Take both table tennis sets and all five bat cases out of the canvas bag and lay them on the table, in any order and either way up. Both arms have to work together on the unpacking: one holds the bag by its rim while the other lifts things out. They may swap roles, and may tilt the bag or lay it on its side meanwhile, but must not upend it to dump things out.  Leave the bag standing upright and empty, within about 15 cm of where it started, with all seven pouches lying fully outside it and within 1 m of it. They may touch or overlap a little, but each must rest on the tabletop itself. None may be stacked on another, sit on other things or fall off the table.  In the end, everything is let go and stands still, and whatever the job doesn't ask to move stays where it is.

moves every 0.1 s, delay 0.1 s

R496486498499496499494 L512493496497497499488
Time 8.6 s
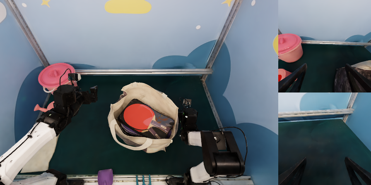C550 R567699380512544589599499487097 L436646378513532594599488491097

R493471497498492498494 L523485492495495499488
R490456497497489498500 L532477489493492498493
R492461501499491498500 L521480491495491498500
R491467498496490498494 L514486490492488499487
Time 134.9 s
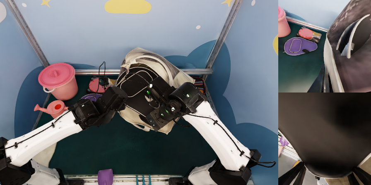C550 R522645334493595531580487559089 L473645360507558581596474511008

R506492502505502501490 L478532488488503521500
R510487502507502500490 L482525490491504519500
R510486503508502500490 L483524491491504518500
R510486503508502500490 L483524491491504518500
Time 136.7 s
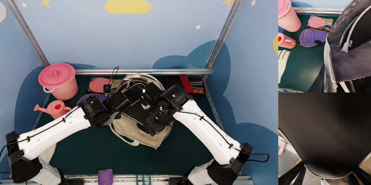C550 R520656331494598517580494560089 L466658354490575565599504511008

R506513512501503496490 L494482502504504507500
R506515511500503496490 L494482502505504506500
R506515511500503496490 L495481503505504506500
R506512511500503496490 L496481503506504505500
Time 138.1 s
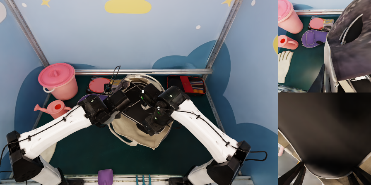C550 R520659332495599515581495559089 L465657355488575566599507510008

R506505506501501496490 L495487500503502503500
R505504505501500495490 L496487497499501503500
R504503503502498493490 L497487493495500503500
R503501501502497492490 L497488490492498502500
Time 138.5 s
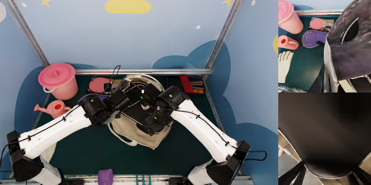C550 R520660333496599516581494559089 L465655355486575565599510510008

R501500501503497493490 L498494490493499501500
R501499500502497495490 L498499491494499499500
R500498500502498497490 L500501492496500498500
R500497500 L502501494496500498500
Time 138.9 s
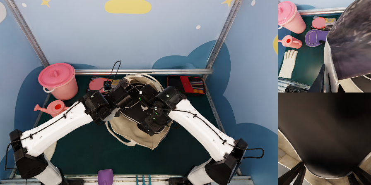C550 R521661333500599517580490559089 L464653354484576563599512511008

R500497500 L503501494497500497500
R500497500 L503501494497500497500
R500497500 L503501495497500497500
R500497500 L503501495497500498500
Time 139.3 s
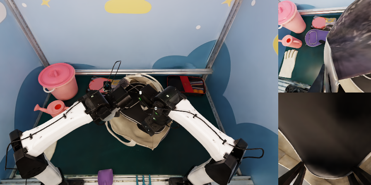C550 R521660333501599517580489560089 L464653353484577562599512511008

R500498500 L503501495497500497500
L503500495497500497500
L504500496498500497500
L504500496498500497500
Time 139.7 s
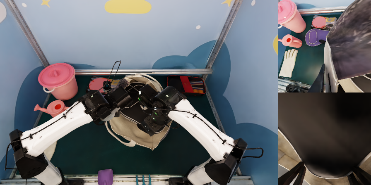C550 R521660333502598518579488560089 L463654353484577562599512511008

L504500496498500497500
L504500496498500498500
L504500496498500497500
L503500497498500498500
L503500498
L503500498
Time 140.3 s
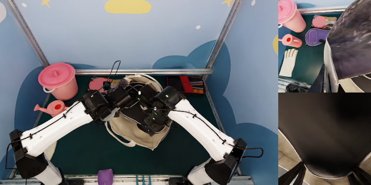C550 R521660333502598518579487560089 L463653353484577561599512511008

L503500498
L504500498
L504500498
L504500498
L503500498
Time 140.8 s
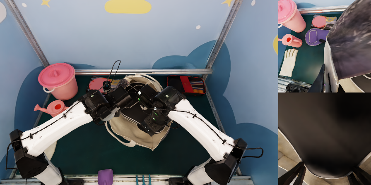C550 R521660333502598518579487560089 L463653353483578561599512511008

L503501498
L503501498
R496505499496504502490 L502499494498500498500
R493511499492507504490 L502498490496500498500
R489517498489511505490 L501497487495499498500
R486521498487513507490 L501496485494499498500
R484522497486514508490 L503498482493499498500
R483522495485515510490 L504499481493499498500
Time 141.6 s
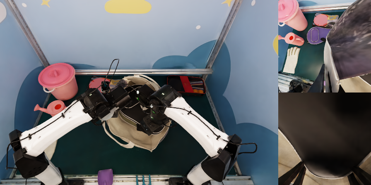C550 R520664333503599510584492553089 L461651350481579558598514512008

R485520489488509507490 L505503478493499496500
R488519483491503504490 L505505474493499494500
R490516479494498502490 L506507471492499493500
R491514477496495502490 L505507467492500492500
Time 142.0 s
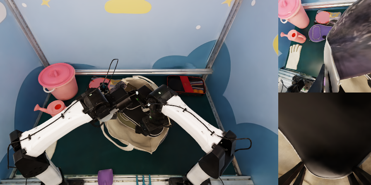C550 R519669331504600501588496548089 L460651346479581555598515515008

R492511477497494502490 L505508465491501491500
R494508479499494502490 L505509465490501490500
R496509490500494503490 L507508477491501492500
R497511501500494503490 L509508490492500493500
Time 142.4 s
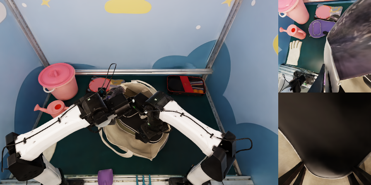C550 R518671325506600499584496554089 L459653339480584550598515514008

R499513511501494503490 L510508502493500495500
R499514516501493503490 L511508508493500496500
R500516519501492502490 L514509513492501498500
R499517520500491502490 L514510515493501499500
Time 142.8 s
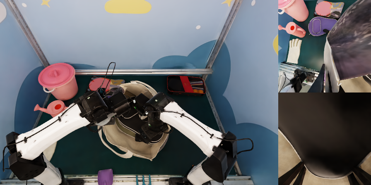C550 R520673328506600501581494559089 L459653341479586547598515515008

R498520520499491502490 L514511516494501498500
R497521519497492502490 L514513516495501498500
R496517513497494502490 L515512511496501496506
R497516511497495502490 L515511511497501496500
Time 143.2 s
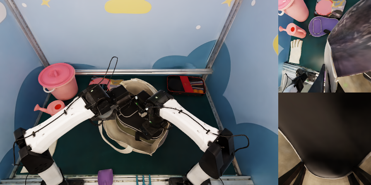C550 R520677334506600502577494564089 L459654346477587543597518515007

R498515511497496502490 L515511511497501496500
R500515512497496502490 L516511512498502496500
R500514510497497501490 L516511510498502497500
R501513510498497501490 L516511509498502497500
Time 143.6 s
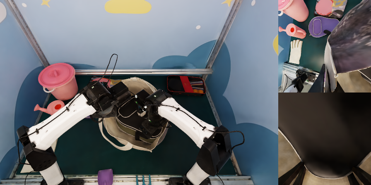C550 R519679336506600500574496567089 L459654348477588542597519515007

R502512510498498501490 L516510510498502497500
R502513512 L516511511498502496500
R502514513498498501490 L516512511498501496500
R503513512498498500490 L516511509498501496500
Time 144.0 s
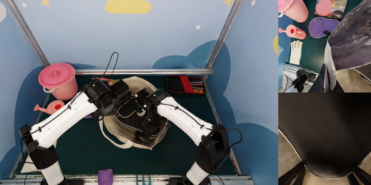C550 R519680337505600500572496569089 L459654350476588542597519515007

R503511509 L516511507498501496500
R504509508 L516511505499501496500
R503508507 L516511504499501496500
R503508506 L516511504499501496500
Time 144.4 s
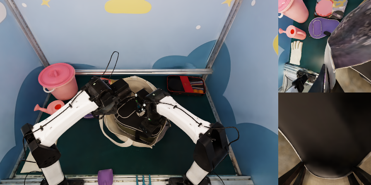C550 R519681338506600499571496570089 L459654351476588541597520515007

R503508506 L516511504499501496500
R503508506 L516510504499501496500
R503508506 L516511504499501496500
R503508506 L516510504499501495500
R503508506 L516510503499501495500
R503507505 L516510503499501495500
R503507505 L516510503499501495500
